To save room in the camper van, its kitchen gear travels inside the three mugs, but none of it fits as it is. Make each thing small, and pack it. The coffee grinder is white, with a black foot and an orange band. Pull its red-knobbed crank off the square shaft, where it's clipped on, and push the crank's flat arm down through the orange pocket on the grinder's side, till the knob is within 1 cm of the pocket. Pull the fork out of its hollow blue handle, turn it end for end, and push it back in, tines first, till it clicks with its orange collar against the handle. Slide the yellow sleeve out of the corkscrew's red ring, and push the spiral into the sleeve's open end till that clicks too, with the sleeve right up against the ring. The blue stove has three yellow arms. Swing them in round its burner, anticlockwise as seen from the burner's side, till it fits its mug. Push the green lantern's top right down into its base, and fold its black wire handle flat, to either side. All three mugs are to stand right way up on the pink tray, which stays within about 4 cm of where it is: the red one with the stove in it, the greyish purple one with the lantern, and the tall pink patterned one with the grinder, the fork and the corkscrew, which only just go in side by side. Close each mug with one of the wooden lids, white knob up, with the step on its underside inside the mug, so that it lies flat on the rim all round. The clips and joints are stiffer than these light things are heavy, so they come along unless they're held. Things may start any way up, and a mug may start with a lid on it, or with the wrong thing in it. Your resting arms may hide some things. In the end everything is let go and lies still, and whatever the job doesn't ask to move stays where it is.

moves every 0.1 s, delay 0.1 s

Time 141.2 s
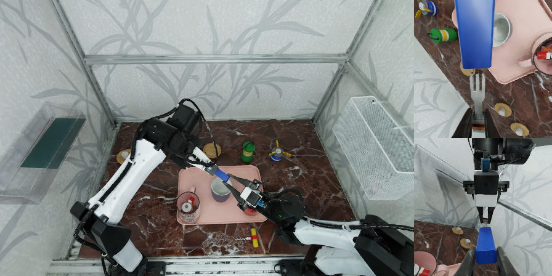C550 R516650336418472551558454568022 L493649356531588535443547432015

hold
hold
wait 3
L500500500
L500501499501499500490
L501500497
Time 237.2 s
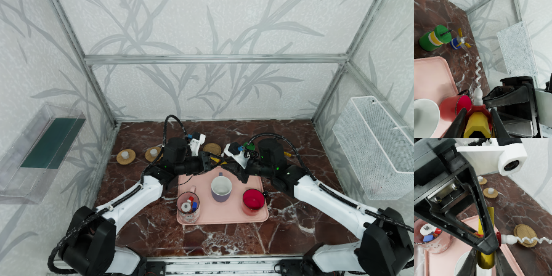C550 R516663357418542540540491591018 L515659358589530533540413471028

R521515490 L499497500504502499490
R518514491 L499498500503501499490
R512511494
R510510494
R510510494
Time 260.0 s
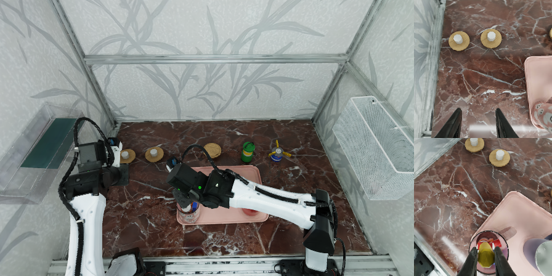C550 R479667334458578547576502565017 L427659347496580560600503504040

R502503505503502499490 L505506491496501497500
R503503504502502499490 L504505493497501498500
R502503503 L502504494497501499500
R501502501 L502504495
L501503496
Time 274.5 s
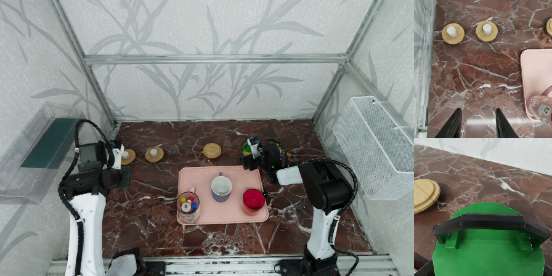C550 R551710402463550578590499543079 L429661344499582557600500502040

R496502504
R496502504
R496502504
R497502503
R498502502
hold
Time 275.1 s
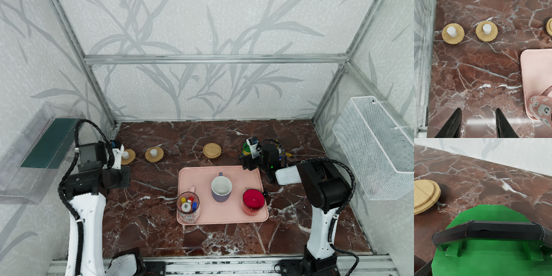C550 R551711403463550578590499543079 L429661344499582557600500502040

hold
hold
hold
hold
hold
R500501500499500499460 L500500500500500500540
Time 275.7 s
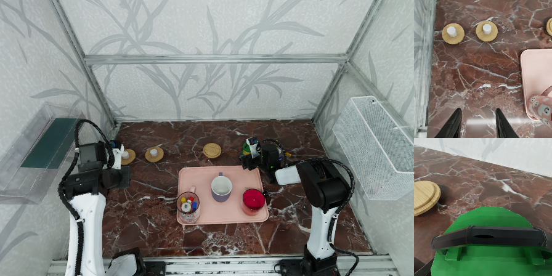C550 R550711403462549579590499543079 L429661344499582557600500502040

R500501500499500499460 L500500500500500500540
R501501500499500499460 L500500500500500500521
R500501499499500500460
R500501499499500500460
R500501499499500500460
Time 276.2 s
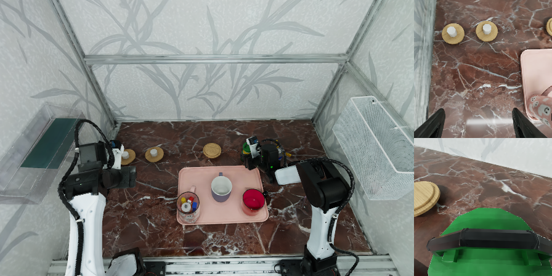C550 R550711403463549579590499543054 L429661344499582557600500502079

R502491496496500499490 L522496500497494488500
R502481492493500498490 L543491501494488477500
R493444494508493497490 L566480503488486466500
R482408497525485497490 L575471505484484459500
R462394489541478498490 L580466505476481454500
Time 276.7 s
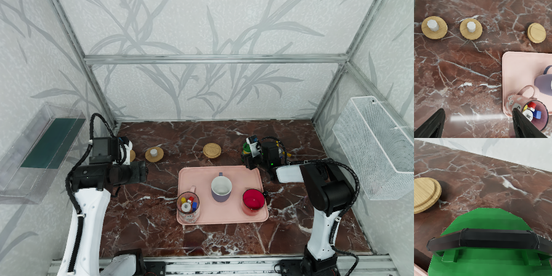C550 R551710402464554576590500543054 L439659345509584554599486506079

R445394475550473499490 L584466501469480452500
R432413459552472500490 L586468502461480453500
R427429452550473500490 L586471503456481456500
R429437451547477502490 L581488507456483464500
R432439454545480505490 L577504510457486470500
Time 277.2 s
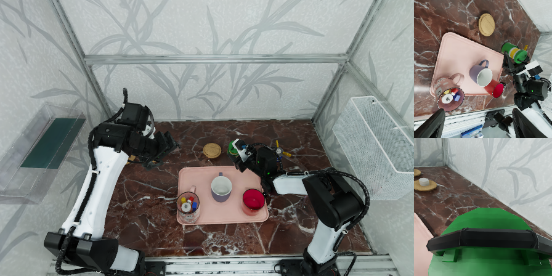C550 R527686390439522576571473565054 L475643354549582531573443536079

R438447457540484507490 L560522501466491481500
R443455459534487507490 L545528497477494489500
R453455464529490508490 L525518494487496494500
R460450470526494509490 L514507496493497495500
R478449485522498510490 L506498499497498496500
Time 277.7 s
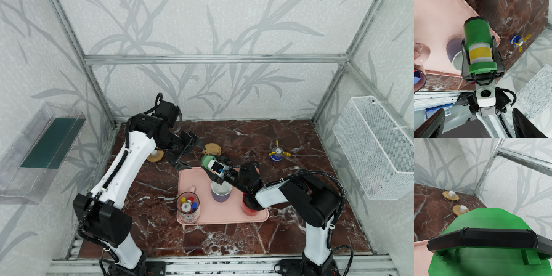C550 R499680372420501560552452571054 L494652356561579509560447560079

R494453496518502510490 L504498498498499497500
R505462503513503509490 L503499496497500497500
R508469505510504507490 L503499495497500498500
R507471504510503507490 L502499495497500498500
R507471504509503507490 L501499496
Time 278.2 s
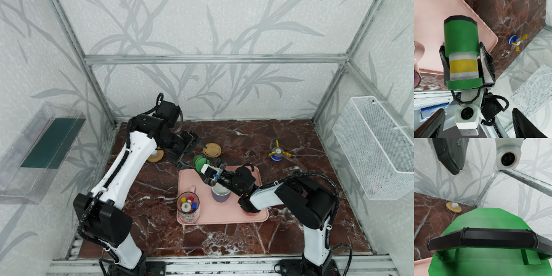C550 R493675368418493557551447568054 L495652356562578510557446562079

R506473503509503507490 L500499497
R505476502507502506490 L500500497
R503481500505501505490 L499500497
R502487499503500503490
R501492499
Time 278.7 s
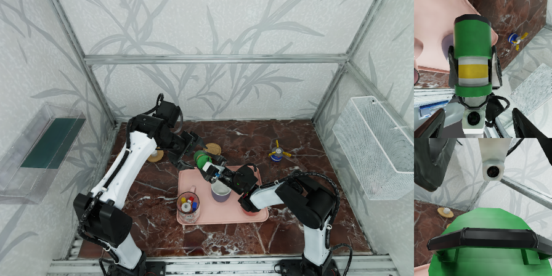C550 R495669369420485558556446563054 L495651356563577508557447563079

R501495499
R500496499
R500497499
R500497499
hold
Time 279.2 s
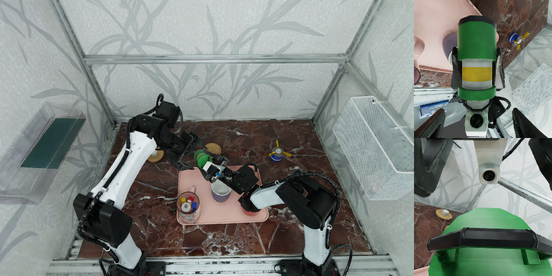C550 R495668369420484558556445562054 L495651355563577508557447563079

hold
R499502499
R499503500
R499503500
R499503500
R499503500
R499503500
R499503500 L506507503
R500503500 L510512505501501500500
L512514507
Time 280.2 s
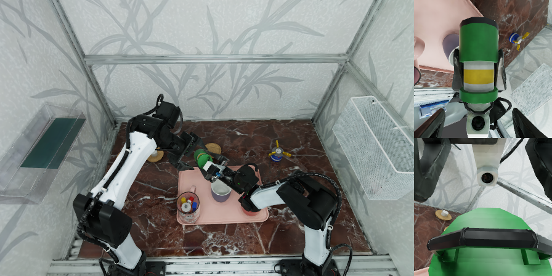C550 R495667369420483558557445562054 L495652355563577508557447563079

L513512509503500500500
L509507509504499500500
L507508508503499501500
L506507507
L506507506
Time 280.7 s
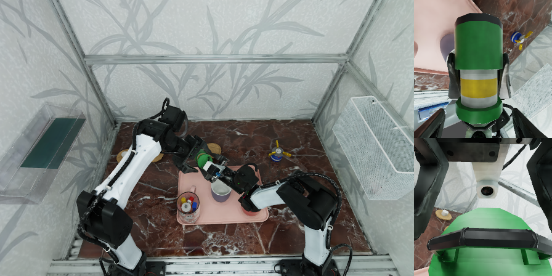C550 R495667369420483558556445562054 L499656356564577507557447562079

L506509505
L506509505501499501500
L506507505
L504503505
L503503505
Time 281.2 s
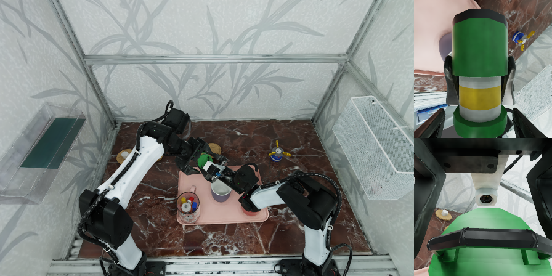C550 R495667369420483558556445562054 L501659355564577507558447562079

L501503505
L501502505
L501502505
L501502505
L501502504
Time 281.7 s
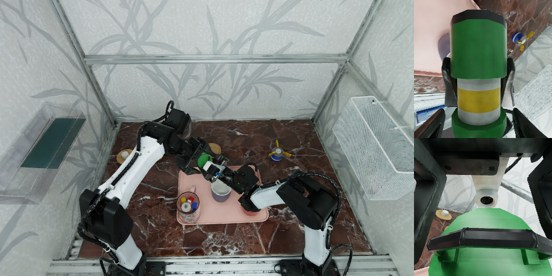C550 R495667369420483558556445562054 L501659356563577507557447562079

L501502503
L500502502
L500502501
hold
hold
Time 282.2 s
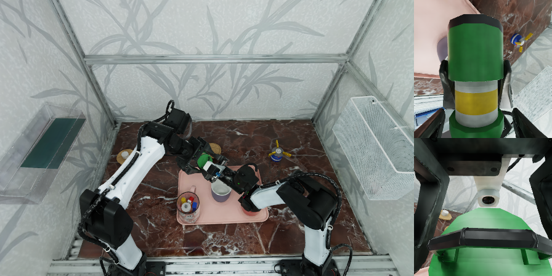C550 R495667369420483558556445562054 L501659357563577509557446562079

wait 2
L500501500499501500460
L500501500499501500460
L500501500499501500460
L501501501499501500460
L501501500499501500460
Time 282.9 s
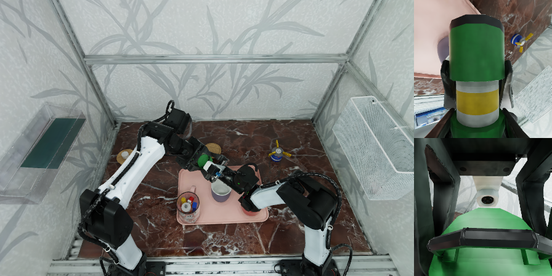C550 R495667369420483558557446562054 L501659357563577509557446562054

L500500500500500500460
hold
hold
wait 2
R500500500500500500514
R500500500500500500513
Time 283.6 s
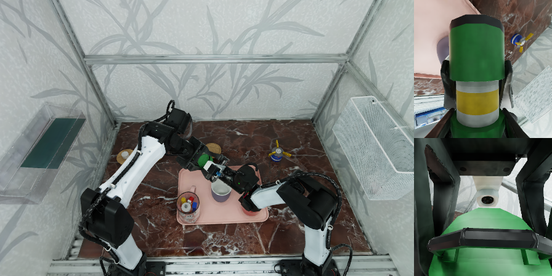C550 R495668370421484559557446562054 L501660357563577508557447562054

R500499500501500500512
R499503500 L501498501
R499503501 L501498502
R500503501 L501498502
R512502491500500500500 L501498502
R524501481502500501500 L501498501
R535512478485501507500 L501498502
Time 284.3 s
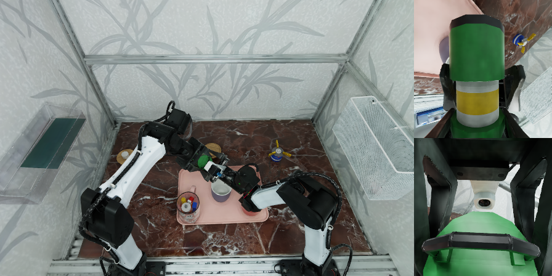C550 R497667368420482558557446562065 L501661356562578507558448563054

R539519481468503513500 L501496502
R532510487454505522500 L497484514509500500490
R527502492445508529500 L492472526517499502490
R521494498442510534500 L506478538521500503490
R516497498439511536500 L520490546522501503490
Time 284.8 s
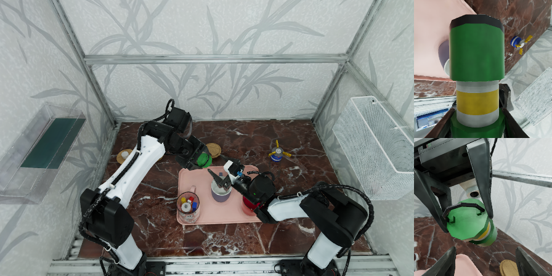C550 R509664360426486566567485572065 L500658359561578513558445559054

R512500501441510536500 L529508547518501503490
R508499505443511537500 L534516546515501503490
R501493511451510536500 L524506535512501501490
R495490513458510534500 L513492526511500499490
R488501522469507522500 L505482517510499498490
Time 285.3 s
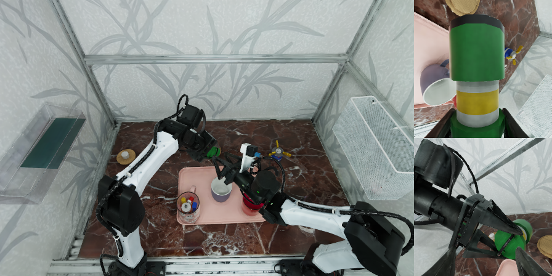C550 R511651359437493577561558555065 L509664371557579521562441551054

R482512528479505511500 L504481513509500498490
R486522524486504502500 L503484511508500498490
R491527515489502497500 L502485510507500498490
R499521507492502497500 L502488508506500499490
R501513505495502498500 L502492505504500499490
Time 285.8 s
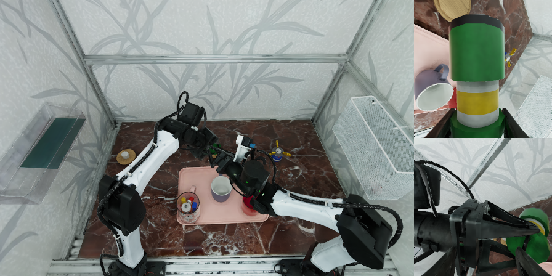C550 R506649365440498580551576540065 L510661374558577526561438548054

R501512505496502497500 L501495503
R501512505496502497500 L501498501
R500512504496502497500
R500512503497501497500
R500511503497501497500
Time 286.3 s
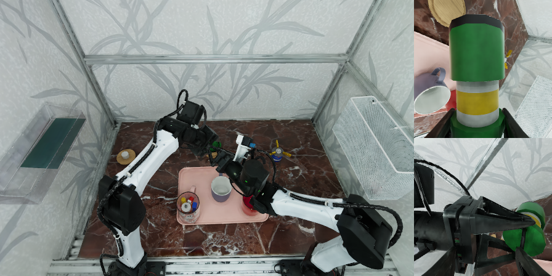C550 R506650366441499580551577539065 L510660375558576529561436547054

R500509502498501497500
R500508502 L501499498
R501507501 L501499498
R501506501 L502499497
R501505500 L502499497
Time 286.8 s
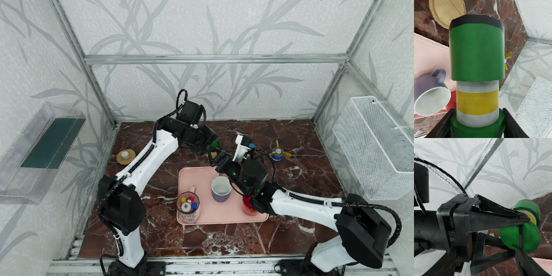C550 R506651366441501581552577537065 L509660376557576530561436547054

R500504500 L502499497
R500503500 L502499497
R500503500 L502499497
R500503500 L502499497
R500503500 L502500497
R500503500 L502499497
R500503500 L502500497
R500503500 L502500497
R500503500 L502500497
R500503500 L502500497
R500502500 L502500497
R500503500500500499460 L502500498
R500503500500500499460 L502500498
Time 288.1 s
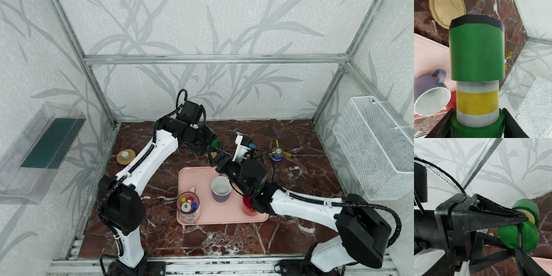C550 R506651366441502581553577537065 L509660376557576530561436547054

R501503501500500499460 L502500497
R501494499501499502473 L498501500
R500482496504498505482 L491501507501497502490
R499480496504498506500 L490502508502496503490
R500481496504498506500 L490501508502496503490
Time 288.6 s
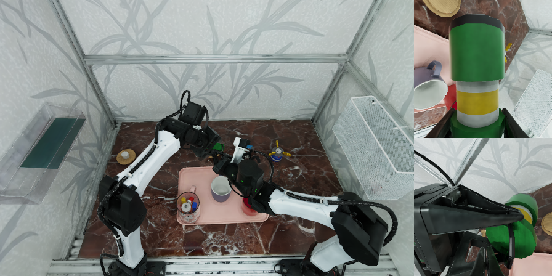C550 R506657367443508582558575533000 L513659373561575525561435545054

R499482496504498506500 L491501508502497503490
R494488510503498505500 L493501506502498502490
R487497524501499503500 L496500503
R487503525
R495511517
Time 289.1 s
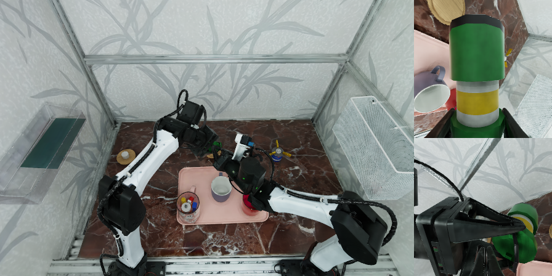C550 R506653370443502582555576536000 L510660375558576528561436547054

R507517506
R514520502
R518525501
R511516499
R506509501
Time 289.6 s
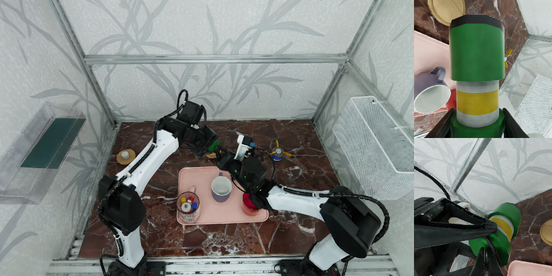C550 R510660373443504582555576535000 L510660375558576528561436546054

R504507503
R502509507
R501511510
R499513509
R499513508
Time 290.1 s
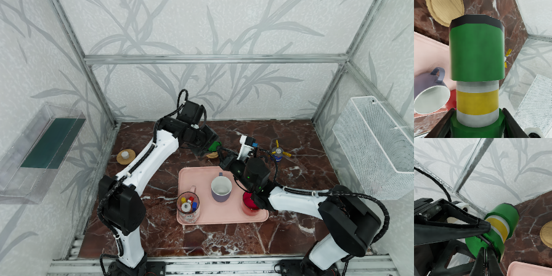C550 R511660374441500581553576538000 L510660375558576529561436546054

R500511503497501499500
R501510500497501499500 L501501498
R502509498497501498500
R503508495497501498500
R504506494497501499500
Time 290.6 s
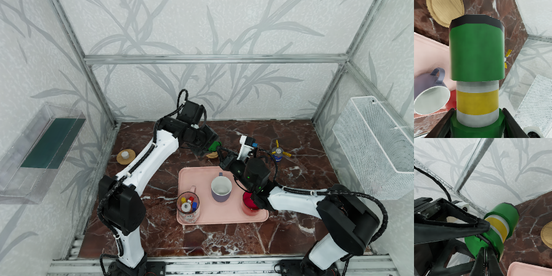C550 R511660374441500581552576538000 L510660375558576529561436546054

R504504493497502499500
R503504495497502499500
R501507497497501498500
R500509498496501498500
R499511499496501498500
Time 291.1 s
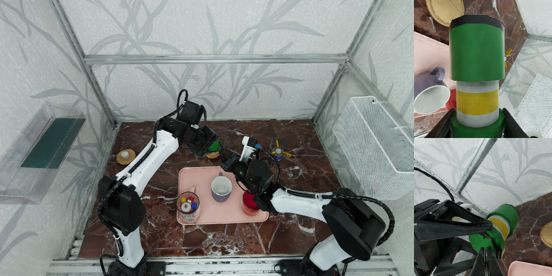C550 R513659372441499581552576538000 L510660375559576529561436546054

R499511499496501498500
R499510499496501498500
R499509499497501498500
R500506500
R500503500
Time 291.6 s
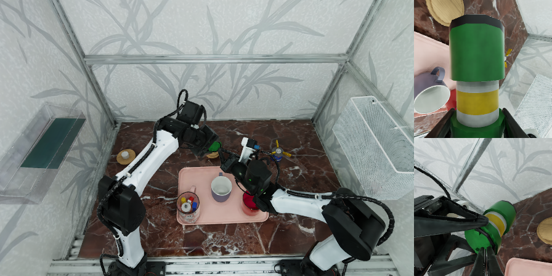C550 R513661372442502581554576536000 L510660375559576528561436546054

hold
hold
hold
hold
R510510488498500494500 L498508495487502498490
R520521476495501487500 L496515490474504496490
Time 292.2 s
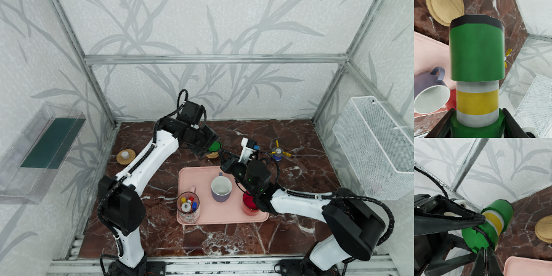C550 R513662371443504582554576535000 L510660375559576528561436546054

R529517479495502480500 L502512480460504491490
R531505490497502475500 L508510473450503489490
R533498511498504473500 L516509458444502486490
R534499525498504471500 L522505447442501484490
R534498534497504473500 L520509441441498486490
